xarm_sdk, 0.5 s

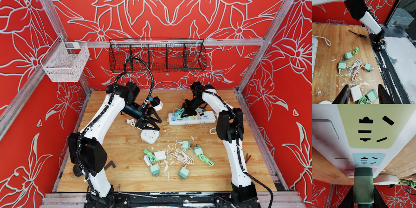R 469 -94 69, -4 56 -82, -100 -7 0, 27. L 250 60 292, -28 -83 -49, -96 20 22, 44. Camera -134 63 880, 65 1 -76, -1 -100 -1
right.set_servo_cartesian([469.4, -93.7, 68.9, 180.0, 34.4, -85.8])
right.set_gripper_position(245)
left.set_servo_cartesian([250.3, 59.5, 291.8, 156.0, -57.7, -80.9])
left.set_gripper_position(397)

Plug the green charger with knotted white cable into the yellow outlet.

right.set_servo_cartesian([470.1, -96.8, 71.6, 179.7, 34.1, -86.3])
right.set_gripper_position(599)
left.set_servo_cartesian([264.0, 9.6, 230.2, 162.4, -41.3, -89.8])
left.set_gripper_position(456)
